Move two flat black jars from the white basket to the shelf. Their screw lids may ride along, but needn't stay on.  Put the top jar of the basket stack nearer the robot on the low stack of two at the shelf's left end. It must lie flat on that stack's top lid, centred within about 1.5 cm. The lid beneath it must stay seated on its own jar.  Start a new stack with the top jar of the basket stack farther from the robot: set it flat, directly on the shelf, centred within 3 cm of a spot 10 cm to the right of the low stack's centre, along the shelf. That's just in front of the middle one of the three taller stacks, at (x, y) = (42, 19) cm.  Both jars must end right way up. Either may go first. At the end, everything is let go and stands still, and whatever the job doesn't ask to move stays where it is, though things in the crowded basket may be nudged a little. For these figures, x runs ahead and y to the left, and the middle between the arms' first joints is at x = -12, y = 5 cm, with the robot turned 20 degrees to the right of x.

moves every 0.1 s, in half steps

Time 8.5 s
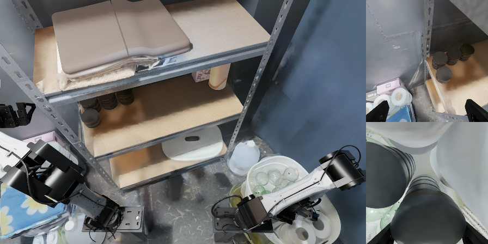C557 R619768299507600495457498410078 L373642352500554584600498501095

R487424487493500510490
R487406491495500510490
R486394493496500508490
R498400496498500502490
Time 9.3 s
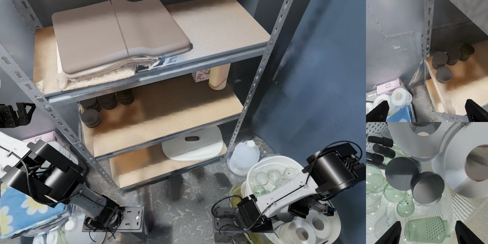C557 R623746300510599495457500410067 L373642352500554584600498501095

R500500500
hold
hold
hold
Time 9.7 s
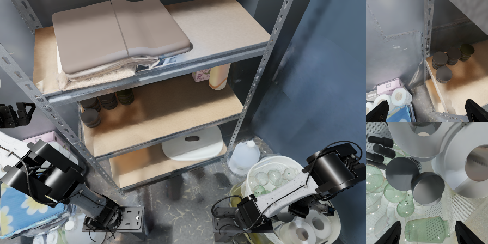C557 R624746300510599495457500410067 L373642352500554584600498501095

hold
R496506498506504494528
R496510498513508487528
R496516498522514475516
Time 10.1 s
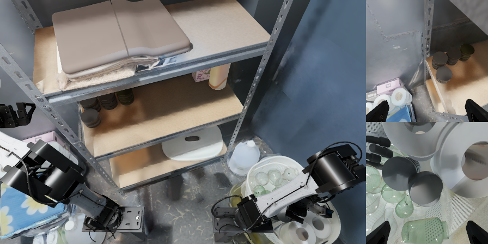C557 R621748298512599496455502411093 L373642352500554584600498501095

R506516506528516468500
R521508515528514470500
R533504522528514466500
R537504522530516464500
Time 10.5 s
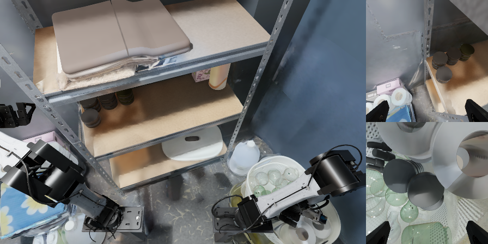C557 R620751297524597504450515415094 L373642352500554584600498501095

R525508518530516466500
R523506515528516468500
R533500518528516466500
R537490520524512469500
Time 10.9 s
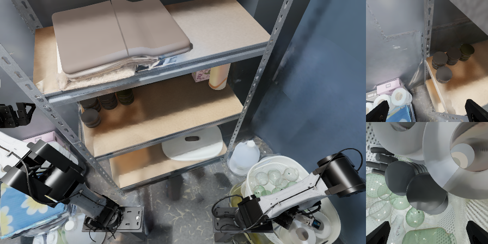C557 R618754297533594509447526420094 L373642352500554584600498501095

R537486520517508477500
R535482520513504483500
R525486518511502489500
R517492513508502492500
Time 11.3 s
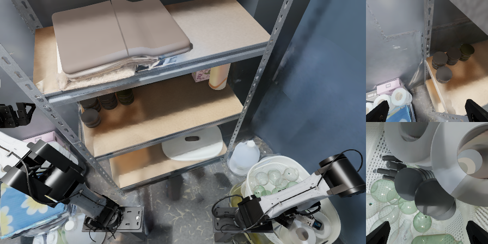C557 R621753298541591512447534423094 L373642352500554584600498501095

R513492513508502494500
R509494511506500496500
R506498506
R504498504
